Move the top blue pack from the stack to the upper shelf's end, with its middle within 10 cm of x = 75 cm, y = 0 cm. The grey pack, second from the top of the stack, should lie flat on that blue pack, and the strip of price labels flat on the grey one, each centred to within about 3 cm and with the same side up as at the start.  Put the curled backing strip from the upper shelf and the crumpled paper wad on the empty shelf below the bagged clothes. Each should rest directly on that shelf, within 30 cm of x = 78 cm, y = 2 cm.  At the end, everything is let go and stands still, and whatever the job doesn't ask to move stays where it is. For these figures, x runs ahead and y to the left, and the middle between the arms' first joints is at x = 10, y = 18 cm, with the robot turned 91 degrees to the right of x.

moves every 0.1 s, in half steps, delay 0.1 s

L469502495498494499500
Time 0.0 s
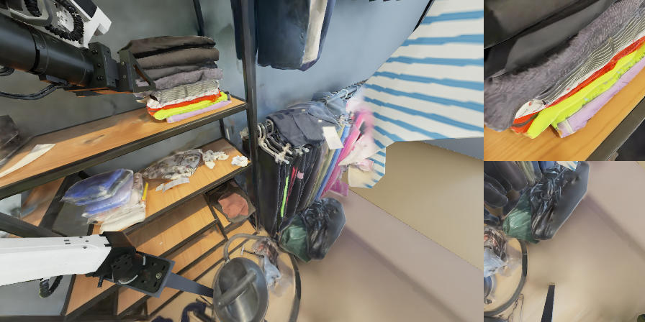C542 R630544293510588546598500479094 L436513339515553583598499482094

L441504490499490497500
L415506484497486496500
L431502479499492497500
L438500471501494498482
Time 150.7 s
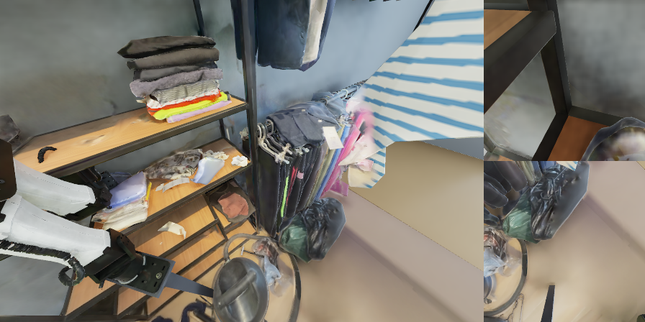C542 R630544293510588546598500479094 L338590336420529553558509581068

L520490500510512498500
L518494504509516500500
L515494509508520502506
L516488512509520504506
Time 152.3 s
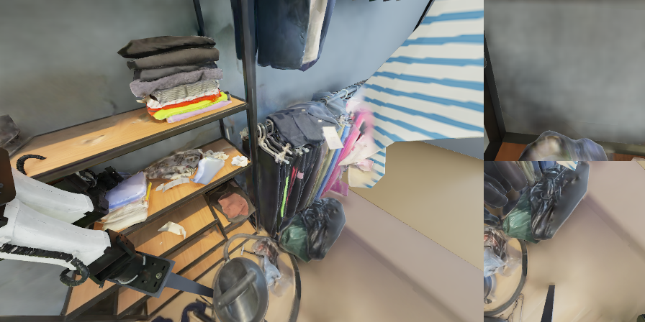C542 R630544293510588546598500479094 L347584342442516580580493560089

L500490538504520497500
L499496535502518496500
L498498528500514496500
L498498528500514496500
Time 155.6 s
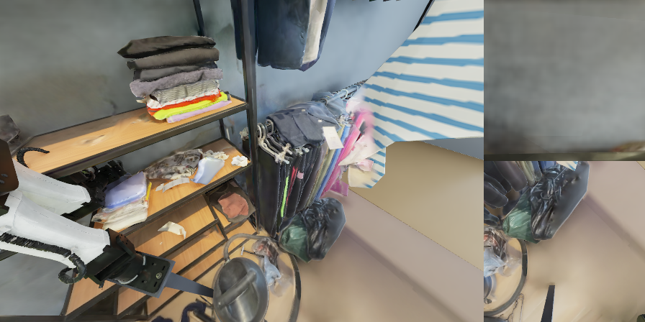C542 R630544293510588546598500479094 L349584352457518588588486546089

L501508498
L501508498
L500504500496500500500
L500504500
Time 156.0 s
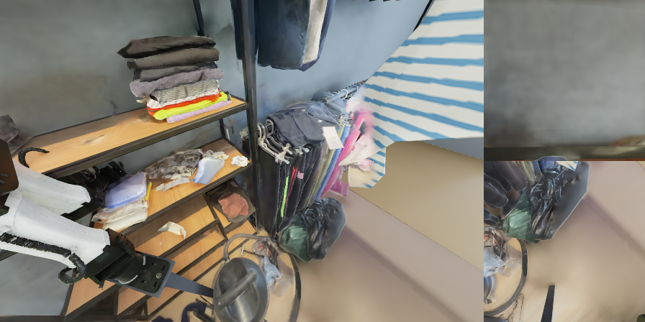C542 R630544293510588546598500479094 L349585352457520588588486546089

hold
L499502497
L499504497
L499504497496500503500
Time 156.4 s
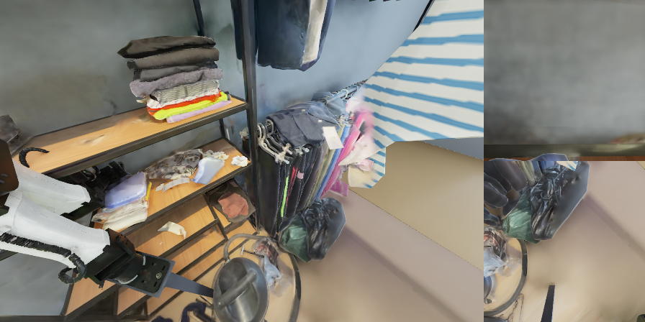C542 R630544293510588546598500479094 L349586352458522588588485546089

L502506496
L502506496
L502506496
L502506496
L502506496
L502506496
L502506496
L502506496
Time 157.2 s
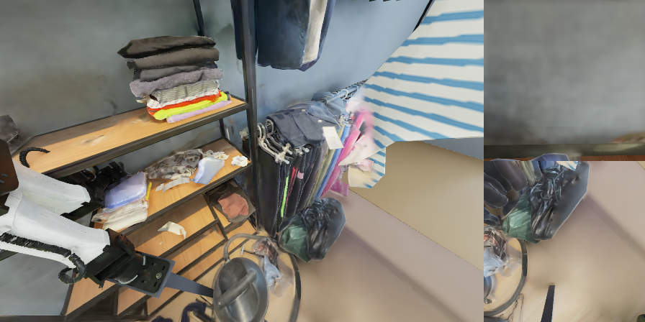C542 R630544293510588546598500479094 L349586352458522588588487546089

L504506497
L504506497
L504506497
L502506496
L502506496
L502506496
L501504498
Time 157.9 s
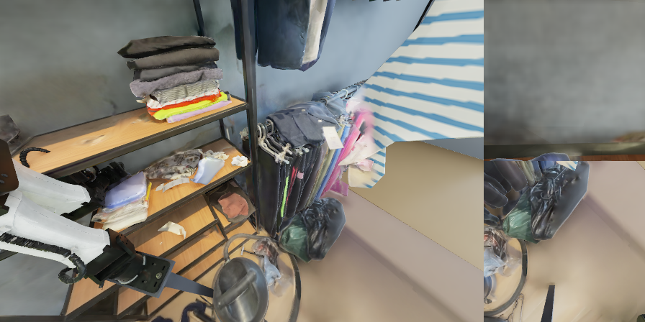C542 R630544293510588546598500479094 L349586352458522588588487546089

L501504498
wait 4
L500502500499498497500
L500502500500498496500
L500502500501498494500
L500504500502498492500
L500504500502498490500
L500504500501498487500
L503504499503496488500
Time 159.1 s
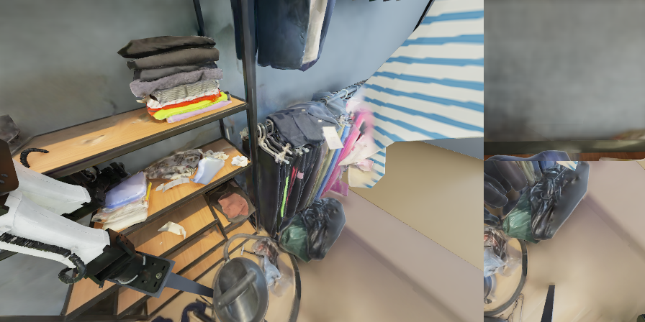C542 R630544293510588546598500479094 L349587351458522588588486546089

L503506499503496488500
L504506497506496487500
L504506495506496487500
L504508495506496487500
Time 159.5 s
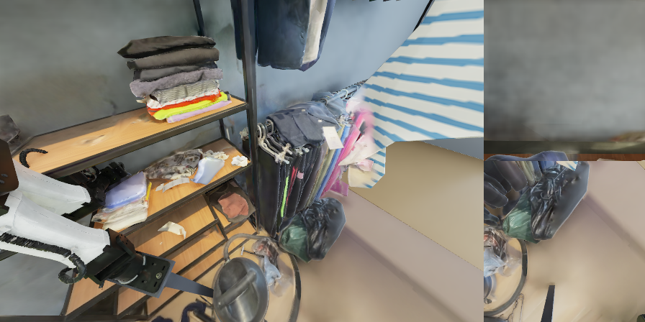C542 R630544293510588546598500479094 L349587351458522588587483546089

L504510497506498487500
L503510499502498486500
L500512500501496483500
L499512502500496482500
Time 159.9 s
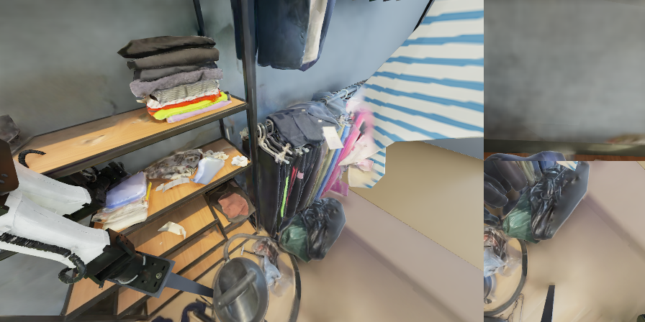C542 R630544293510588546598500479094 L349586351457521588586480547089

L500500500500500500500
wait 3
L500504500
L498508499
L497508496
L497508492
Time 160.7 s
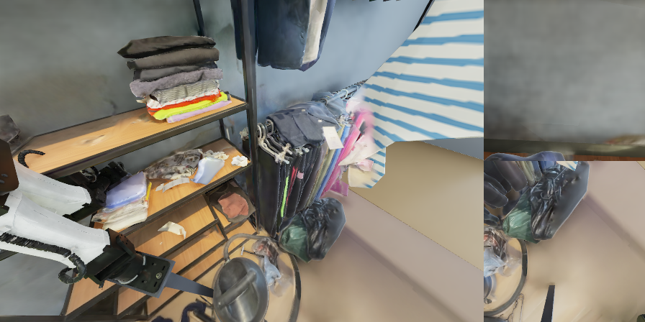C542 R630544293510588546598500479094 L349586351457521588586479547089

L498506490
L497508488
L496508485
L497506483
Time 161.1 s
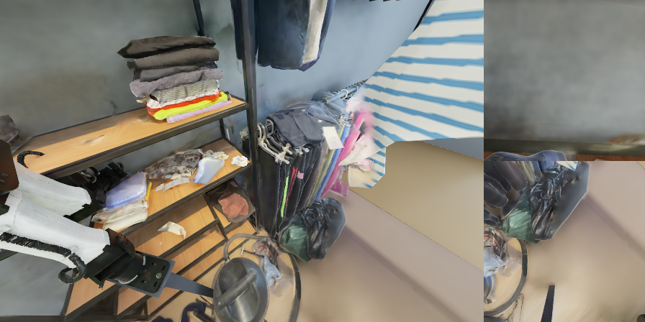C542 R630544293510588546598500479094 L349586351457520588586480547089

L500506487
L501506489
L502504492
L501504494
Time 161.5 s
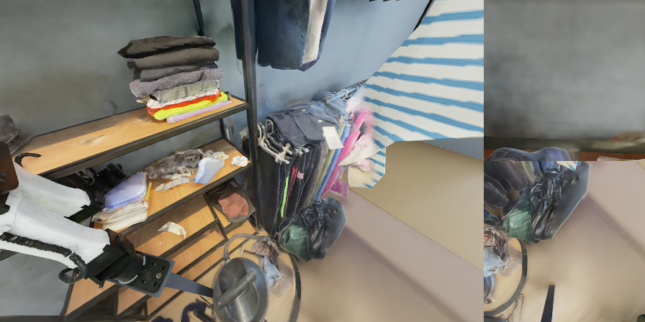C542 R630544293510588546598500479094 L349587349457520588586480546089

L501504494
L502502496
hold
hold
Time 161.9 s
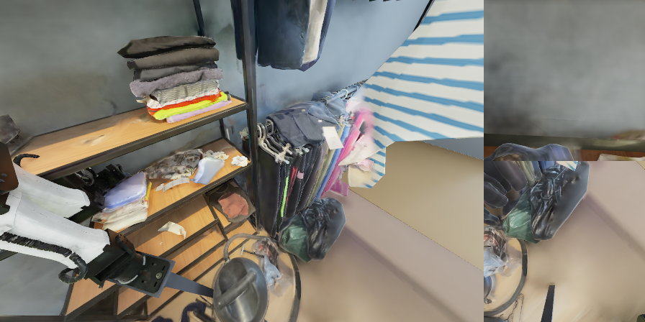C542 R630544293510588546598500479094 L349587348457521588586480547089

hold
hold
L502488501501500503500
L502478501503502508500
L502474510502502510500
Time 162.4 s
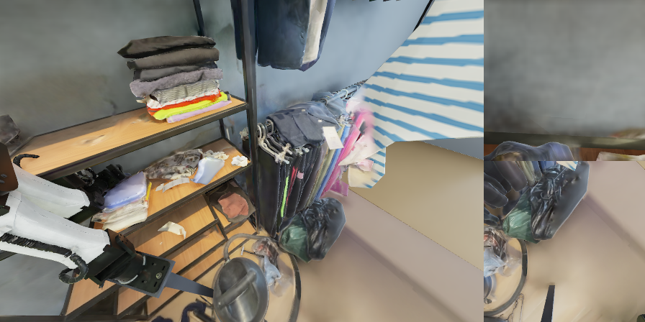C542 R630544293510588546598500479094 L349587348457521588586480547089

L501472521501502512500
L499474526500502513500
L495474529501500516500
L494472532503500517500
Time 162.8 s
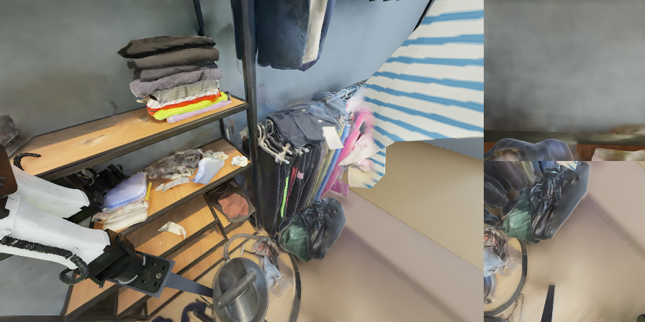C542 R630544293510588546598500479094 L350587349459522588587481545089

L489472528504498515500
L483470523505496513500
L480470519505496513500
L482470520505496513500
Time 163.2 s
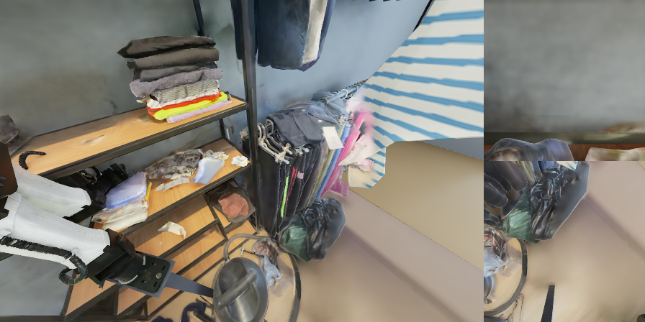C542 R630544293510588546598500479094 L352587350460523589588482544089

L482470520505496513500
L482470520506496511500
L484474515504496511500
L488482507503496508500
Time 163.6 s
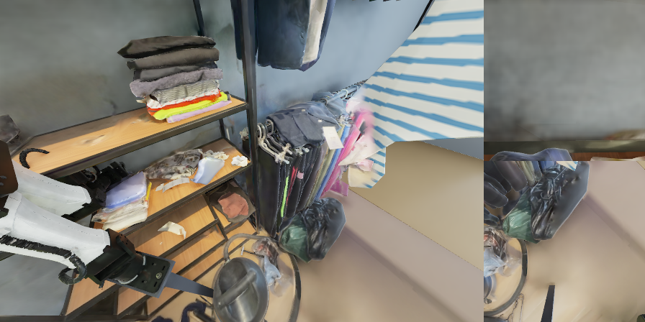C542 R630544293510588546598500479094 L351586351459521589588484545089

L494488504504498506500
L496492503
L499490502
L499488502
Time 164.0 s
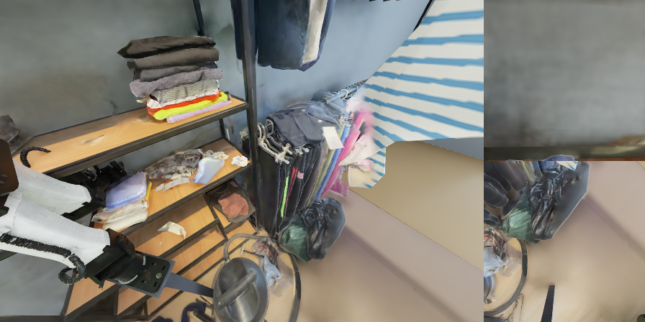C542 R630544293510588546598500479094 L349585352457521588588486546089

L499488502
L500492500
L502496501
hold
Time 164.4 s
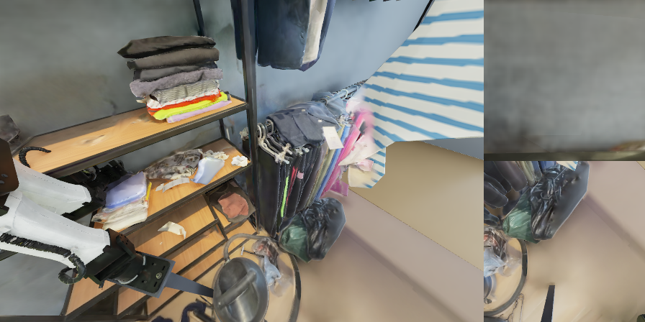C542 R630544293510588546598500479094 L349584352457518588588487546089

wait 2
L503502499
L503504499497500496500
L503506499
L503508499
L501508498
L501510498495500496500
L501512498494500495500
L501514498494500495500
L501514498494500495500
L501514498494500495500
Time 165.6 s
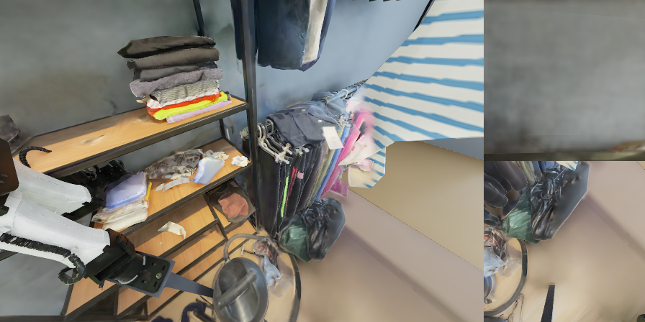C542 R630544293510588546598500479094 L349584352457518588588487546089

L501514498494500495500
L501516498493500497500
L502516496493500497500
L502516496491500496500
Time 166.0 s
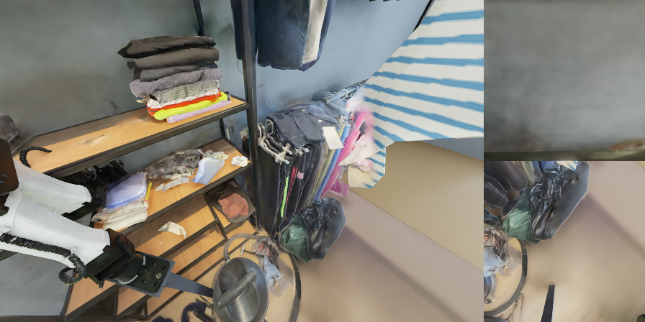C542 R630544293510588546598500479094 L349584352457519588588487546089

L502518496492500494500
L502518496492500494500
L502516496494500495500
L502514496494500495500
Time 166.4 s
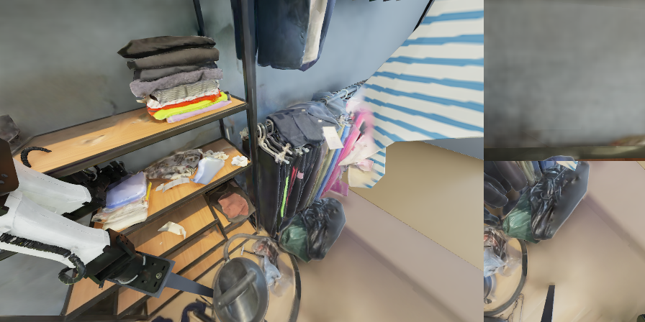C542 R630544293510588546598500479094 L349585352457521588588487546089

L502516496493500497500
L502516496491500496500
L502518496491500496500
L502518496492500494500
L502516496494500495500
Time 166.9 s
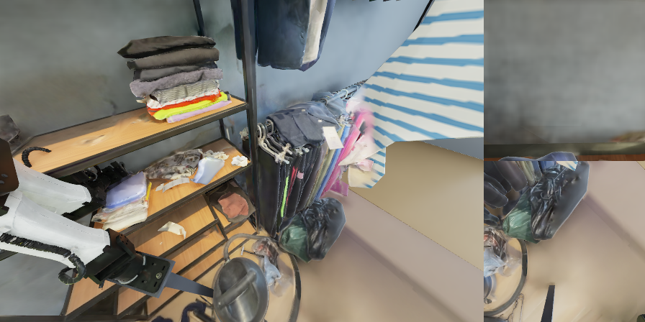C542 R630544293510588546598500479094 L350586352457522588588487546089

L502514496494500495500
L502514496494500495500
L502514496494498495500
L502514496494500495500
L502514496494500495500
L502512496494500495500
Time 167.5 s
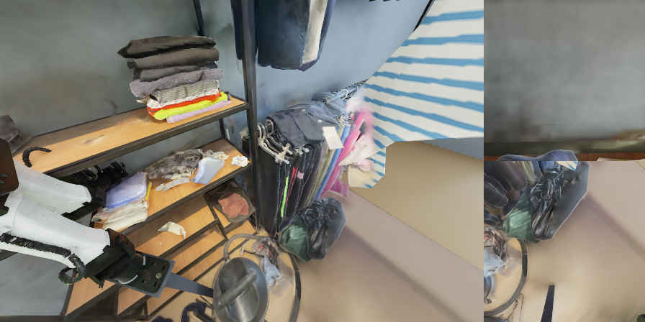C542 R630544293510588546598500479094 L350587352458523588588487546089

L502510496
L502510496
L502510496
L502508496
